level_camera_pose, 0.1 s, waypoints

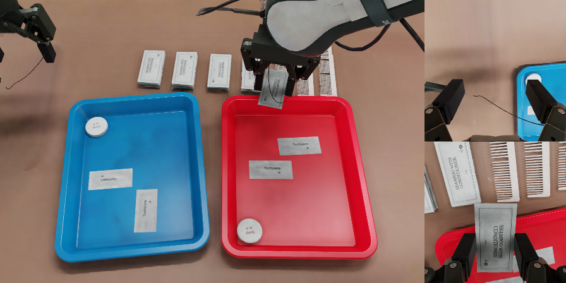R 115 626 499, 1 100 0, 97 -1 -23, 46. L -353 560 515, 0 100 0, 100 0 -1, 83. Camera 702, -1 86 51, 100 1 0
R529656375501600500597499477046 L412640379500600500600500499083

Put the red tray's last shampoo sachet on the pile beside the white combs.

R521661393501600500599499487036 L412640378500600500600500499082
